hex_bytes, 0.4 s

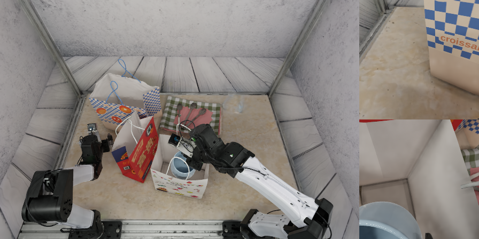R 30 701 336, -50 76 42, 40 -23 89, 12. L -375 861 488, -24 45 86, 97 9 23, 92. Camera 959, 1 82 57, 100 -1 0

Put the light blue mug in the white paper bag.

6BB75B9B97EE6FA846FFF800800800800800800000
